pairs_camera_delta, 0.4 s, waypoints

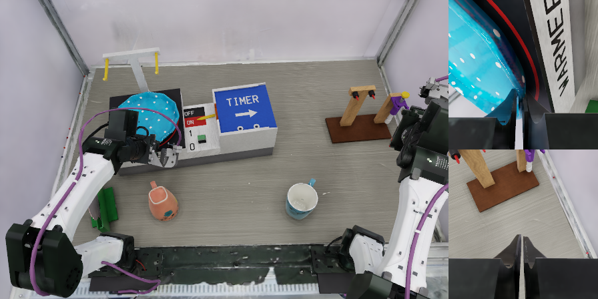R 438 -40 794, 34 -42 84, 93 30 -22, 0. L -252 -14 940, 14 -5 99, -15 99 7, 5. Camera 938, -3 -51 -86

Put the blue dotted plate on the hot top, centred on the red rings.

R: position x=-1 y=+0 z=+3 rotation rx=-0.2 ry=-0.4 rz=+0.0 | L: position x=-9 y=+1 z=-4 rotation rx=-0.1 ry=+0.0 rz=+0.1 grip=-5
